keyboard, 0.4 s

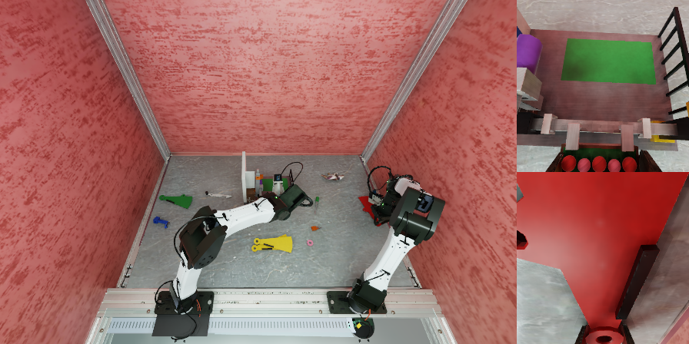R 560 878 442, 2 98 -18, 100 0 9, 26. L 81 752 485, -3 69 72, 100 0 5, 51. Camera 892, 1 77 64, 100 -1 0

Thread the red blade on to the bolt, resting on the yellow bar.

R> x26 L> a2 f7 w5 x40
